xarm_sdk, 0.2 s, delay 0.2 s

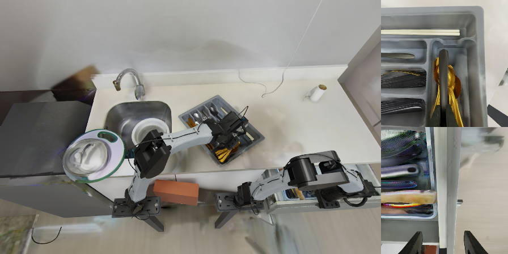R -11 -576 194, 3 1 -100, -100 0 -3, 48. L 250 -216 314, 30 -46 -83, -84 -55 0, 7. Camera -196 -1 1122, 55 -3 -84, -5 -100 0
right.set_servo_cartesian([-11.0, -576.5, 194.4, -178.2, 0.7, -90.1])
right.set_gripper_position(442)
left.set_servo_cartesian([250.2, -215.7, 314.0, -179.9, -33.4, -56.9])
left.set_gripper_position(64)

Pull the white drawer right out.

right.set_servo_cartesian([-16.5, -577.1, 183.9, -179.7, 1.6, -89.9])
right.set_gripper_position(450)
left.set_servo_cartesian([251.9, -225.0, 306.7, -179.4, -32.9, -58.9])
left.set_gripper_position(0)
